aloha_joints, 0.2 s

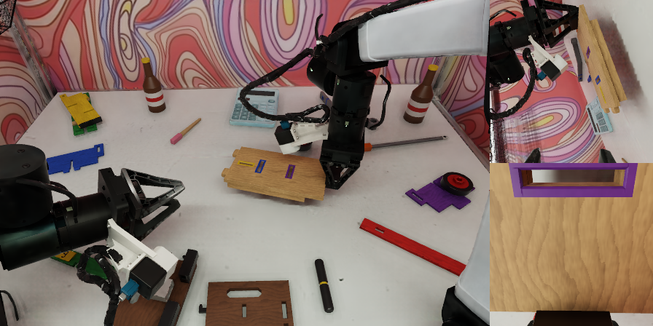R joints 20 105 80 -70 -3 -53, 292 -190 74, -11 1 -99, 95 -29 -11, 40. L joints -53 33 14 3 0 102, 168 77 163, 57 -77 -28, -1 34 -94, 37. Camera -127 -34 495, 74 2 -68, 0 -100 -3
[-0.927, 0.574, 0.239, 0.059, 0.000, 1.777, 0.39, 0.350, 1.836, 1.397, -1.222, -0.051, -0.933, 0.42]

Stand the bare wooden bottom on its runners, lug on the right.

[-0.927, 0.574, 0.239, 0.060, 0.000, 1.777, 0.40, 0.444, 1.884, 1.422, -1.156, 0.007, -0.958, 0.00]
